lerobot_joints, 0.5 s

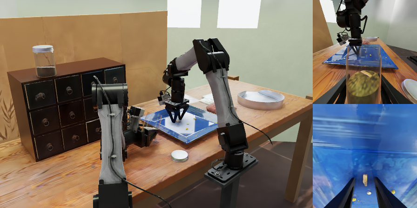R joints -16 120 89 -59 0 -20, 378 -346 26, 0 0 -100, 6 -100 0, 45. L joints -34 132 50 82 52 -1, 312 -128 69, 6 -100 -2, -100 -6 2, 63. Camera -430 494 559, 70 -62 -37, -66 -75 0
{"right_j1.pos": -16.1, "right_j2.pos": 119.7, "right_j3.pos": 89.3, "right_j4.pos": -59.3, "right_j5.pos": 0.4, "right_j6.pos": -19.5, "right_grip.pos": 49, "left_j1.pos": -33.9, "left_j2.pos": 132.5, "left_j3.pos": 50.1, "left_j4.pos": 82.0, "left_j5.pos": 52.0, "left_j6.pos": -0.6, "left_grip.pos": 68}

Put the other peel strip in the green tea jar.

{"right_j1.pos": -16.2, "right_j2.pos": 119.9, "right_j3.pos": 89.3, "right_j4.pos": -59.2, "right_j5.pos": 0.8, "right_j6.pos": -19.8, "right_grip.pos": 50, "left_j1.pos": -33.9, "left_j2.pos": 132.4, "left_j3.pos": 50.1, "left_j4.pos": 82.0, "left_j5.pos": 52.0, "left_j6.pos": -0.6, "left_grip.pos": 24}
